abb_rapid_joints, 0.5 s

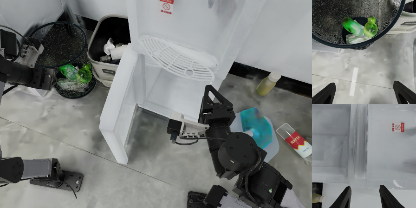R joints 62 42 71 -30 46 -90, 202 -182 453, 96 28 -4, 3 3 100, 46. L joints 12 76 98 -84 6 12, 275 350 302, 48 1 -88, -3 -100 -2, 92. Camera -98 -93 939, 47 6 -88, 15 -99 1
T_ROB_R: MoveAbsJ [62.0,42.1,71.1,-30.4,46.4,-90.1], vmax, fine, tool0;
T_ROB_R: g_MoveTo 45.8;
T_ROB_L: MoveAbsJ [11.7,75.9,98.2,-83.6,6.0,12.1], vmax, fine, tool0;
T_ROB_L: g_MoveTo 92.0;

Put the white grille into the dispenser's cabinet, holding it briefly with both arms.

T_ROB_R: MoveAbsJ [62.0,42.0,70.5,-27.7,45.5,-90.7], vmax, fine, tool0;
T_ROB_R: g_MoveTo 45.6;
